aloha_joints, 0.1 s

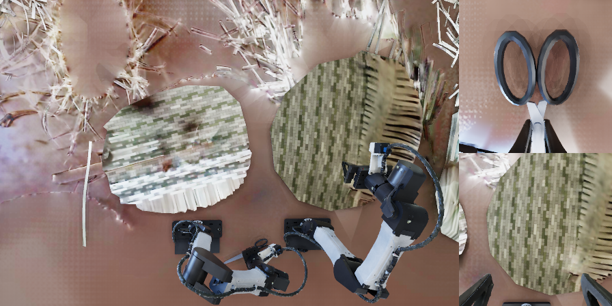R joints -13 78 99 -85 -6 -11, 275 -278 306, 46 0 -89, -1 -100 -1, 93. L joints -114 87 48 -52 0 -46, -93 19 33, 1 1 -100, -93 -37 -1, 15. Camera 314 222 1143, 0 -10 -99, 1 -99 10
[-1.991, 1.511, 0.843, -0.911, -0.004, -0.798, 0.17, -0.229, 1.359, 1.734, -1.477, -0.104, -0.193, 1.00]

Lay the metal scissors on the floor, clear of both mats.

[-2.006, 1.557, 0.824, -0.863, -0.026, -0.830, 0.00, -0.229, 1.359, 1.734, -1.477, -0.104, -0.193, 1.00]
